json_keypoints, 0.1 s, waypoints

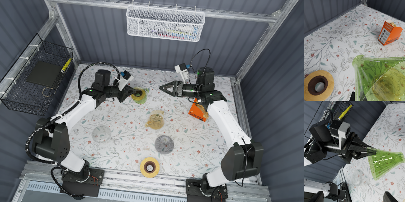R 354 -53 323, 18 95 -24, 54 -30 -79, 69. L 396 103 220, 46 -76 -45, -81 -57 13, 5. Camera -124 -23 956, 54 3 -84, 10 -100 3
{"right": {"points": [332.4, -167.4, 351.7, 329.8, -39.6, 357.8, 378.0, -66.3, 287.8]}, "left": {"points": [340.8, 194.0, 274.3, 386.2, 95.3, 221.6, 406.6, 109.7, 218.3]}}

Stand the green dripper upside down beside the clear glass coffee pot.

{"right": {"points": [339.4, -152.9, 355.7, 332.4, -25.3, 364.7, 380.5, -49.2, 292.7]}, "left": {"points": [327.0, 201.5, 307.7, 380.1, 99.3, 272.4, 397.2, 108.8, 276.4]}}
